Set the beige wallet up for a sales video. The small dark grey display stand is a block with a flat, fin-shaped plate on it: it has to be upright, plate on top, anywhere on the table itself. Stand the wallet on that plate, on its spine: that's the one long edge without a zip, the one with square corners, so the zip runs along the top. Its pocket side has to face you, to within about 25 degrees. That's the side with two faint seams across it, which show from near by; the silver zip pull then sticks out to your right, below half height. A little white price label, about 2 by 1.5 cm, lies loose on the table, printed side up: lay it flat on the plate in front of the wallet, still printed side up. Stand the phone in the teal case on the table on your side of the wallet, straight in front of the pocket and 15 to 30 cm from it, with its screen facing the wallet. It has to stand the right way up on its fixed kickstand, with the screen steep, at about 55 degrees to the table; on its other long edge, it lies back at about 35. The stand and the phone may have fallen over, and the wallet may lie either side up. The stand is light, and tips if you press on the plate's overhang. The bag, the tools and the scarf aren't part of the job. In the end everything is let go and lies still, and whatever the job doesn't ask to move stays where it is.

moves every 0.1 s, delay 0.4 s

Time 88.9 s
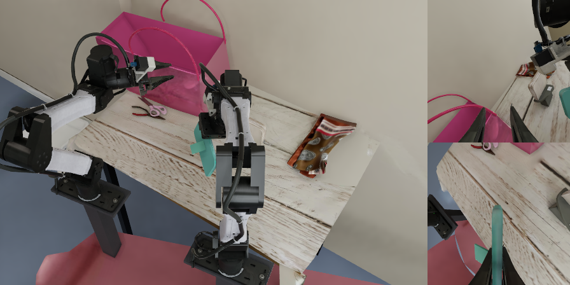C548 R497721452465587534591523534010 L473687486597502525520555419030

R510524481517480460492 L499512503496500501500
R511523484517483461492 L500512503496500501500
R513523491515489468492 L500512503496500502500
R514523497512494474492 L500512503497500502500
R516517503509499482492 L500512503497500502500
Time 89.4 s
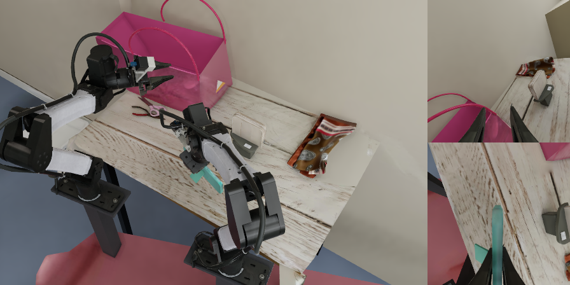C548 R491733439488588546571475566010 L473688486597502525520554418030

R514512505506501487492 L500512503497500501500
R512505506505502490492 L500512503497500501500
R509501506504502492492 L500512503497500502500
R509500505503503493492 L499513503497500502500
R508499505503503493492 L500512503497500502500
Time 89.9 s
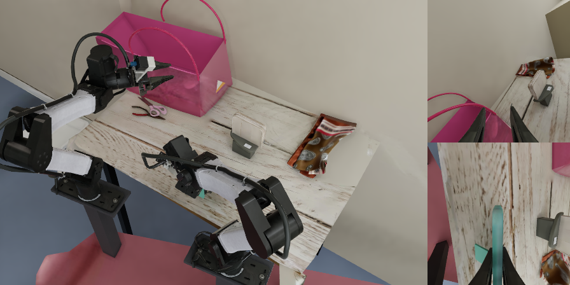C548 R491743433501583556548450572010 L473688486597502525520554418030

R508499505502503493492 L500512502497500502500
R508500505502503493492 L500512502497500502500
R508500505502503494492 L500512502497500502500
R508499505502503494492 L500512502497501502500
R507499505502503494492 L500512502497501502500
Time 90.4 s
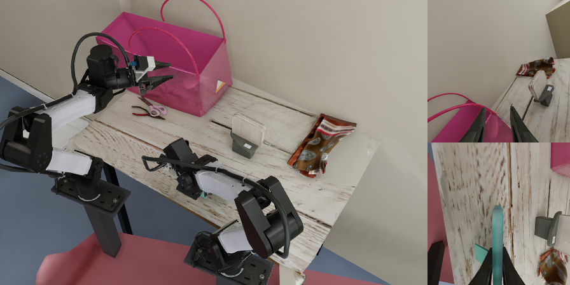C548 R492745434503581558547447571010 L473687486597502525520554418030

R507499505502503494492 L500511502
R508499505503503494492 L499510502
R507499505503503494492 L499510502
R508499505502503494492 L500508501
R508499505502503494492 L500507499
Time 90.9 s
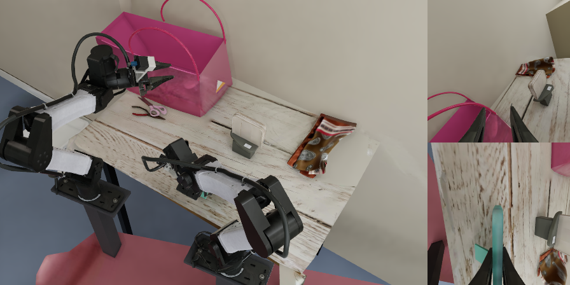C548 R492745434504581558547447571010 L473688487597503526520553418030

R508499505502503494492 L500507499
R508499505502503494492 L500507499
R507499505502503494492 L500507499
R507499505502503494492 L500507499
R506498505503502495492 L500506499
R505497505503502496492 L500506499
R505497505503502496492 L500505499
